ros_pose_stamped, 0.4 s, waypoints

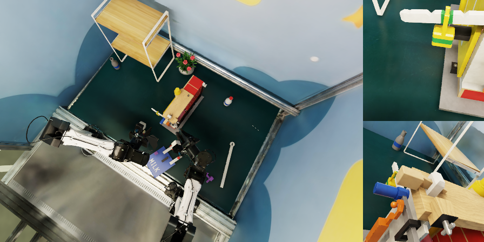R 277 -115 199, 39 91 -13, 80 -27 53, 19. L 213 52 123, 89 8 -45, 11 -99 3, 30. Camera 183 -180 1007, 18 11 -98, 53 -84 1
right_pose: {position: {x: 0.2770, y: -0.1153, z: 0.1989}, orientation: {x: -0.485, y: -0.573, z: -0.631, w: 0.194}}
right_gripper: {position: 0.0187}
left_pose: {position: {x: 0.2132, y: 0.0520, z: 0.1228}, orientation: {x: -0.850, y: -0.056, z: -0.524, w: 0.015}}
left_gripper: {position: 0.0295}

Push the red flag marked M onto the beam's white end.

right_pose: {position: {x: 0.2770, y: -0.1152, z: 0.1988}, orientation: {x: -0.486, y: -0.572, z: -0.631, w: 0.195}}
right_gripper: {position: 0.0185}
left_pose: {position: {x: 0.1635, y: 0.0590, z: 0.1025}, orientation: {x: -0.899, y: -0.171, z: -0.397, w: 0.064}}
left_gripper: {position: 0.0290}
